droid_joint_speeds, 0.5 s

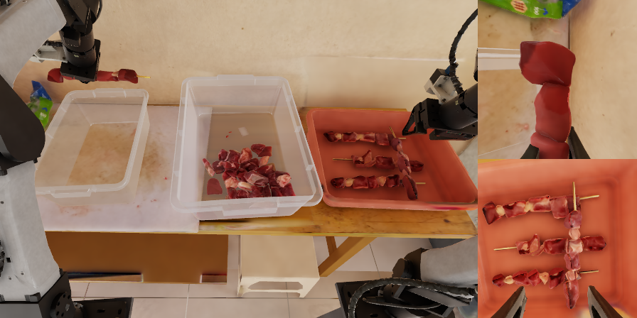R joints -26 86 73 -58 -9 -13, 308 -432 157, 35 0 -94, -19 -98 -7, 60. L joints -4 126 127 -68 -25 -89, 512 349 191, 39 39 -83, 92 -6 40, 22. Camera -59 11 570, 61 -5 -79, -7 -100 2

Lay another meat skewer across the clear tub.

[-0.04, 0.01, -0.02, 0.05, 0.05, -0.06, 0.35, 0.02, 0.17, 0.27, -0.17, -0.07, -0.04, 1.00]
